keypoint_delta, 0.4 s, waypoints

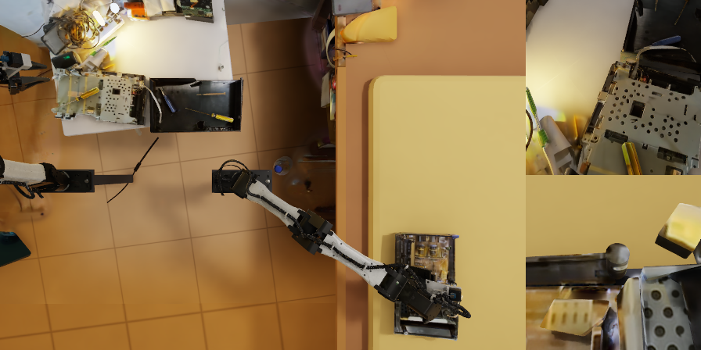R 524 1113 -325, 79 61 -7, -6 -4 -100, 27. L -612 1065 288, 79 59 17, 22 -1 -98, 34. Camera 1300, 1 100 0, 100 -1 0

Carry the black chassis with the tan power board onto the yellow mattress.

R501555504476522502480530554 L501500499498500505500500496
